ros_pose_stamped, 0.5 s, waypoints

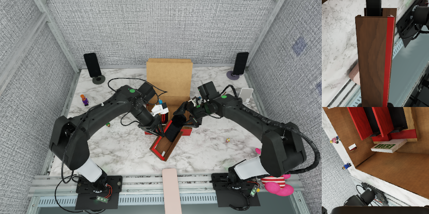R 254 -68 146, 5 75 -66, -38 -60 -70, 73. L 164 26 174, -39 -59 -71, -39 -60 70, 18. Camera -144 30 856, 55 -1 -84, -2 -100 0
right_pose: {position: {x: 0.2541, y: -0.0680, z: 0.1457}, orientation: {x: -0.892, y: 0.187, z: 0.059, w: 0.407}}
right_gripper: {position: 0.0727}
left_pose: {position: {x: 0.1645, y: 0.0256, z: 0.1741}, orientation: {x: 0.886, y: -0.265, z: -0.110, w: 0.363}}
left_gripper: {position: 0.0184}

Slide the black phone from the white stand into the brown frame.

right_pose: {position: {x: 0.2394, y: -0.0602, z: 0.1427}, orientation: {x: -0.891, y: 0.196, z: 0.056, w: 0.405}}
right_gripper: {position: 0.0319}
left_pose: {position: {x: 0.1649, y: 0.0262, z: 0.1748}, orientation: {x: 0.885, y: -0.266, z: -0.110, w: 0.365}}
left_gripper: {position: 0.0000}
